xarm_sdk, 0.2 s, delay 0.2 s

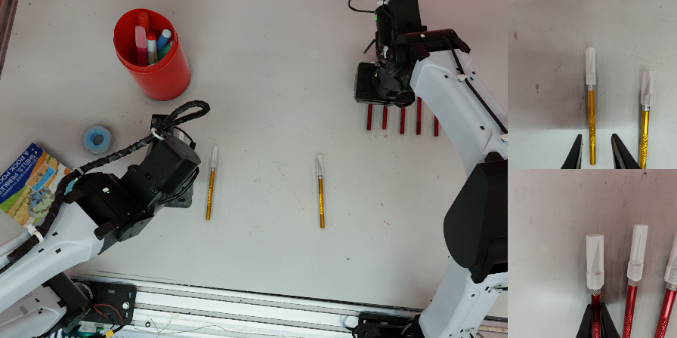R 450 -201 17, 15 -2 -99, 0 -100 2, 7. L 239 157 49, 37 -4 -93, 4 -100 7, 26. Camera 140 4 746, 18 2 -98, 11 -99 0
right.set_servo_cartesian([450.2, -200.7, 17.4, 179.0, -8.6, 0.2])
right.set_gripper_position(62)
left.set_servo_cartesian([239.4, 157.3, 49.4, 176.0, -21.6, 4.0])
left.set_gripper_position(238)

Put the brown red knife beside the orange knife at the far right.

right.set_servo_cartesian([449.1, -200.2, 4.9, 179.5, -7.7, 0.0])
right.set_gripper_position(0)
left.set_servo_cartesian([239.4, 157.5, 49.2, 176.0, -21.6, 4.0])
left.set_gripper_position(243)
